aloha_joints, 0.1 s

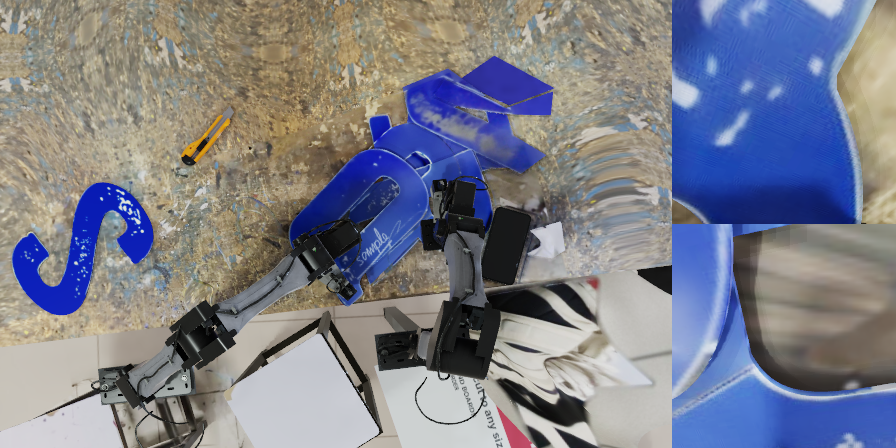R joints -17 94 48 -43 0 -17, 247 -379 18, 2 0 -100, 0 -100 0, 0. L joints -61 139 116 -67 0 79, 225 -94 16, 0 2 -100, -63 78 2, 55. Camera 211 -149 1422, 6 0 -100, -12 -99 -1
[-1.066, 2.425, 2.018, -1.176, 0.002, 1.387, 0.60, -0.295, 1.633, 0.842, -0.747, -0.001, -0.297, 0.00]

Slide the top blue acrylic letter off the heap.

[-1.038, 2.233, 1.786, -1.155, 0.003, 1.331, 0.41, -0.296, 1.642, 0.828, -0.705, -0.006, -0.297, 0.00]
